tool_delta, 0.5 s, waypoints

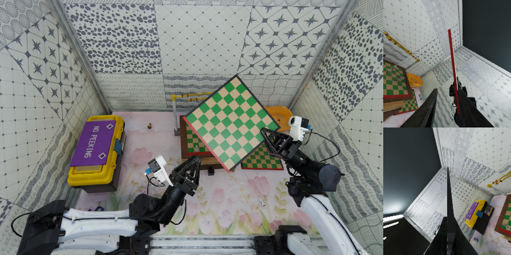R 225 451 350, -77 -41 49, -6 81 58, 6. L 15 502 278, 52 -40 75, 26 -77 -59, 35. Camera 879, 1 78 63, 100 -1 0

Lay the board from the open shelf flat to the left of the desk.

R503502500500502501494 L499519533491503478501
